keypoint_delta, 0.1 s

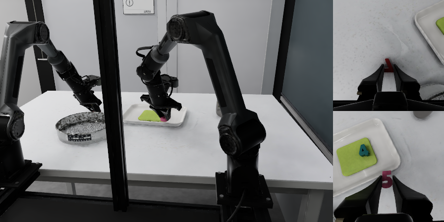R -9 385 943, 22 90 38, 83 3 -56, 22. L -310 422 1106, 32 87 39, 78 0 -63, 25. Camera 442, 0 36 93, 100 1 0

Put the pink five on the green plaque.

R485479529514499492478497519 L500500500481500516519500485
